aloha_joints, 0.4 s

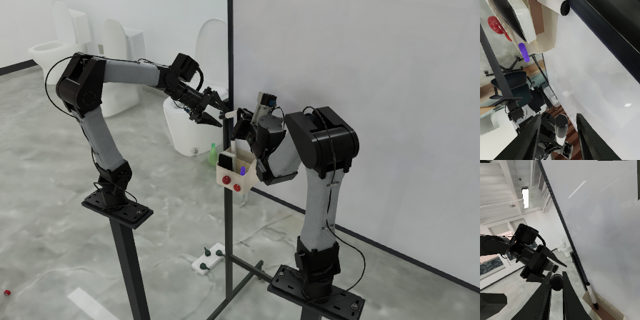R joints 52 94 36 69 2 23, 287 45 1203, 63 75 20, 75 -54 -38, 16. L joints -10 79 58 -28 46 -102, 321 133 1150, 34 -78 -53, 85 0 53, 52. Camera -575 -426 1695, 73 40 -56, 49 -87 1
[-0.174, 1.373, 1.016, -0.490, 0.794, -1.785, 0.56, 0.904, 1.644, 0.634, 1.213, 0.035, 0.395, 0.18]

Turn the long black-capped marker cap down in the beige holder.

[-0.074, 1.321, 1.063, -0.677, 0.857, -1.670, 0.56, 0.897, 1.634, 0.640, 1.178, 0.022, 0.379, 0.00]
